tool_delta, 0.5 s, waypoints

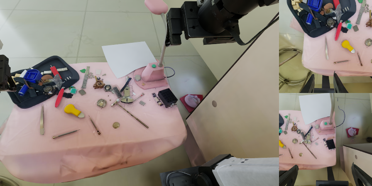R 133 214 305, -9 88 47, 98 -1 19, 92. L -296 337 229, -4 97 26, 97 -3 23, 30. Camera 531, 8 81 58, 100 -10 0

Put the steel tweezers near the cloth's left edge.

L465505642504468488500
